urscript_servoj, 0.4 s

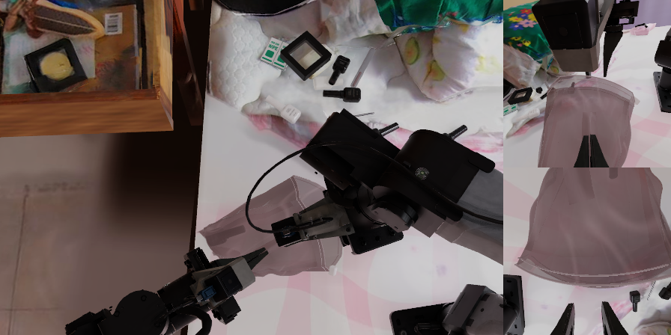R joints 44 79 69 -75 -2 -56, 172 -138 165, 5 9 -99, 98 17 7, 27. L joints -67 75 11 56 0 9, 139 -14 154, 39 -91 -14, -92 -37 -15, 3. Camera 67 7 815, 29 -4 -96, -15 -99 0
servoj([0.7634, 1.3720, 1.2076, -1.3064, -0.0335, -0.9829]) # right
rq_move(180) # right
servoj([-1.1672, 1.3105, 0.1920, 0.9743, -0.0032, 0.1556]) # left
rq_move(246) # left

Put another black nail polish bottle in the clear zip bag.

servoj([0.5544, 1.2664, 1.1710, -1.3367, -0.0943, -1.0224]) # right
rq_move(178) # right
servoj([-1.1665, 1.3093, 0.1906, 0.9621, -0.0025, 0.1492]) # left
rq_move(255) # left
